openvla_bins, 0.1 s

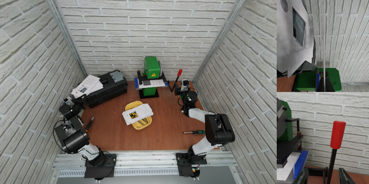R 317 -70 880, -15 -82 55, 99 -16 2, 45. L -397 27 829, 22 -76 61, 2 -62 -79, 2. Camera 900, 3 -62 -79

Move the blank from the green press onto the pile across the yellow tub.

110 139 131 132 148 111 126 128 128 128 128 128 128 0
